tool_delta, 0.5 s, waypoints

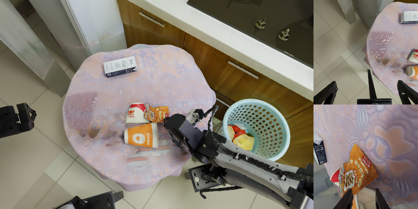R 43 754 196, -39 76 52, 45 65 -62, 34. L -367 506 144, -11 89 43, 97 0 25, 93. Camera 806, 0 94 34, 100 0 0

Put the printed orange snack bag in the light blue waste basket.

R500500534497500499498 L500500500
